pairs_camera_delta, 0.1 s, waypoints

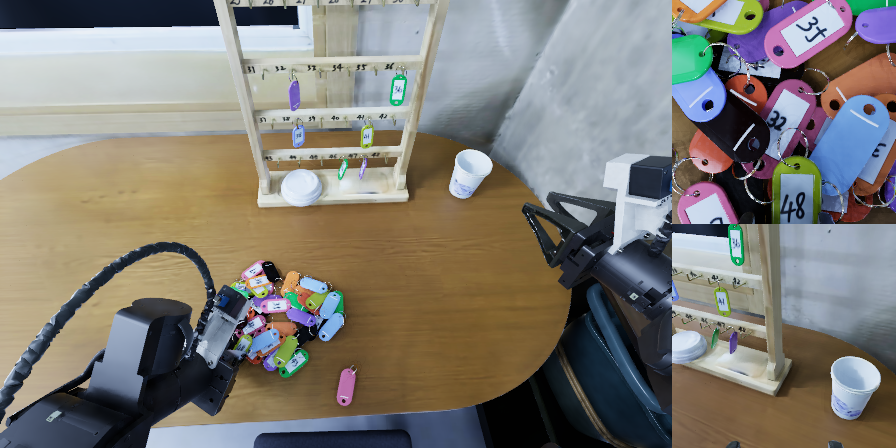R 257 -21 416, -44 -63 64, 90 -35 26, 38. L -157 193 506, 26 8 96, 88 40 -27, 29. Camera 548, 1 -56 -83

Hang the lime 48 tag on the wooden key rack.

R: position x=+0 y=+0 z=+0 rotation rx=+0.2 ry=-0.2 rz=-0.2 grip=+1 | L: position x=+3 y=+9 z=+2 rotation rx=-0.7 ry=+0.8 rz=+0.5 grip=+1
